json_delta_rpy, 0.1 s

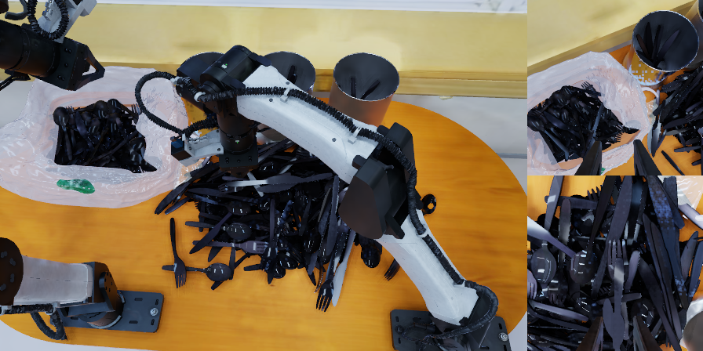R 259 83 96, -2 4 -100, 99 17 -1, 24. L 322 315 281, 55 -23 -80, -39 -92 0, 26. Camera -97 -1 711, 48 5 -87, 7 -100 -2

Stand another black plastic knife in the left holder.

{"right": {"position": {"x": 0.4, "y": 0.1, "z": 0.2}, "grip": 0.27}, "left": {"position": {"x": 0.6, "y": 0.3, "z": -0.1}}}
